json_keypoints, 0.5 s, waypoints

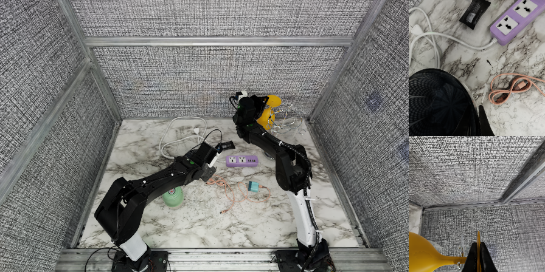R 604 -218 281, 68 -73 4, -7 -1 100, 4. L 344 61 119, 56 -18 -81, -63 -73 -27, 8. Camera -122 64 893, 64 0 -77, 0 -100 0
{"right": {"points": [522.4, -130.3, 275.6, 604.5, -218.4, 268.5, 602.9, -218.5, 292.6]}, "left": {"points": [277.3, 83.0, 216.0, 335.3, 50.9, 114.9, 352.7, 71.1, 122.3]}}

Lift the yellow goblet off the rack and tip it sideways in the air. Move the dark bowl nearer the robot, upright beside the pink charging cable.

{"right": {"points": [523.7, -129.5, 275.5, 608.1, -215.3, 270.5, 606.7, -215.4, 290.5]}, "left": {"points": [255.2, 69.0, 217.6, 312.8, 37.3, 116.6, 328.3, 54.2, 122.9]}}
